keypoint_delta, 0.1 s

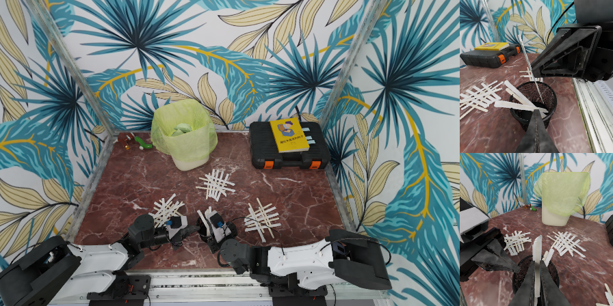R -62 721 267, -58 23 78, 80 -1 60, 7. L -112 771 258, 94 21 27, 27 3 -96, 0. Camera 877, 1 79 62, 100 -1 0

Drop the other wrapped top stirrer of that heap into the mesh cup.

R501514495503489505492491496 L498507498497511500497512500
